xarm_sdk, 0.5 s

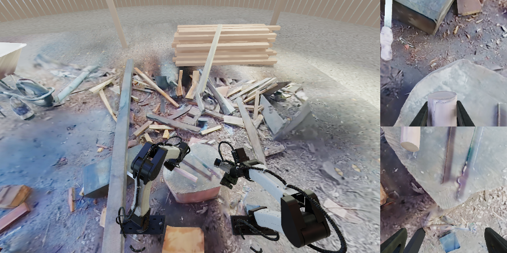R 226 -157 344, 19 36 -91, 88 -48 -1, 93. L 343 187 253, 22 43 -88, 85 -52 -4, 30. Camera -107 22 1157, 66 2 -75, 1 -100 -2
right.set_servo_cartesian([226.2, -157.2, 344.3, -179.5, -24.2, 60.9])
right.set_gripper_position(843)
left.set_servo_cartesian([342.8, 186.8, 252.9, -177.4, -28.8, 57.4])
left.set_gripper_position(274)

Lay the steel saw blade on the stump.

right.set_servo_cartesian([229.1, -140.2, 344.5, -180.1, -24.4, 60.6])
right.set_gripper_position(848)
left.set_servo_cartesian([326.5, 267.6, 287.5, -177.7, -29.9, 65.5])
left.set_gripper_position(0)
